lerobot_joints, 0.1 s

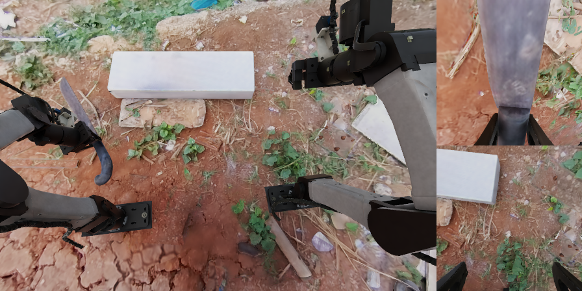R joints 1 71 76 -65 2 0, 294 -296 370, 50 -2 -87, 0 -100 3, 93. L joints 27 96 50 -41 15 -1, 264 379 143, 16 -20 -97, 43 -87 25, 31. Camera -6 -6 796, 30 -6 -95, -12 -99 3
{"right_j1.pos": 0.7, "right_j2.pos": 71.1, "right_j3.pos": 75.8, "right_j4.pos": -64.9, "right_j5.pos": 1.5, "right_j6.pos": -0.4, "right_grip.pos": 100, "left_j1.pos": 26.8, "left_j2.pos": 95.6, "left_j3.pos": 50.0, "left_j4.pos": -41.2, "left_j5.pos": 14.6, "left_j6.pos": -0.5, "left_grip.pos": 33}

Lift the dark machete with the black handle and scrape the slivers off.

{"right_j1.pos": 0.7, "right_j2.pos": 71.1, "right_j3.pos": 75.8, "right_j4.pos": -64.9, "right_j5.pos": 1.5, "right_j6.pos": -0.4, "right_grip.pos": 100, "left_j1.pos": 30.2, "left_j2.pos": 101.6, "left_j3.pos": 53.7, "left_j4.pos": -52.1, "left_j5.pos": 7.8, "left_j6.pos": 8.3, "left_grip.pos": 0}
